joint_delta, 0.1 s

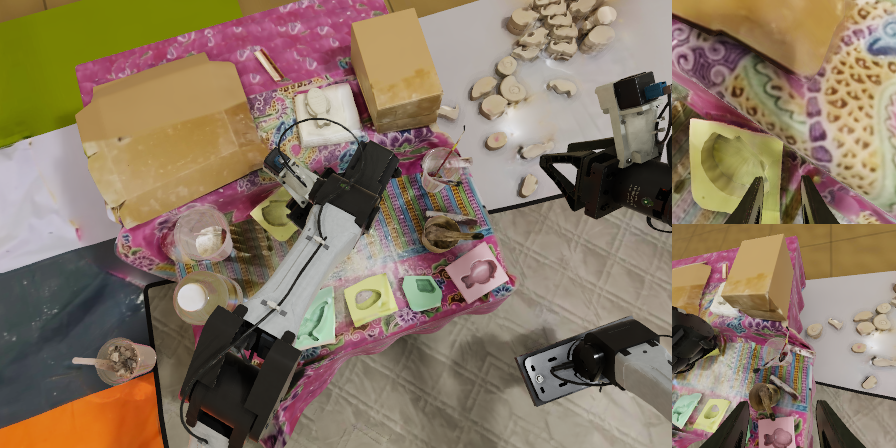R joints -2 54 63 -51 -17 5, 274 -282 272, 71 26 -65, 11 -96 -26, 48. L joints -47 135 107 -54 -38 -78, 404 36 47, 53 33 -78, 55 -83 3, 28. Camera 144 60 843, 24 -8 -97, -32 -95 0

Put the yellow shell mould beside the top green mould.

R500500500500500500501 L503507477519502524499
